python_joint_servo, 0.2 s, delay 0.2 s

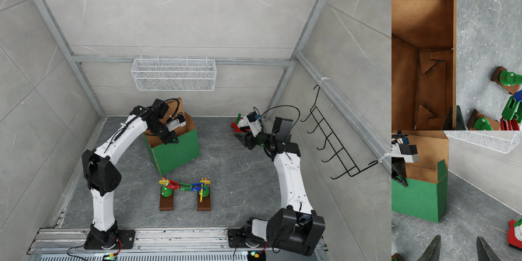R joints -13 74 70 -34 -52 -31, 358 -251 299, 65 65 -38, 71 -71 0, 40. L joints -27 117 118 -72 26 23, 375 34 204, 7 -53 -85, -82 -51 25, 2. Camera -124 -42 876, 65 -2 -76, -1 -100 2
right.servo_j([-0.230, 1.288, 1.220, -0.588, -0.903, -0.549])
right.gripper.move(0.040)
left.servo_j([-0.467, 2.035, 2.065, -1.261, 0.450, 0.402])
left.gripper.move(0.002)

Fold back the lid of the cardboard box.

left.servo_j([-0.602, 1.825, 1.758, -1.109, 0.356, 0.636])
left.gripper.move(0.000)
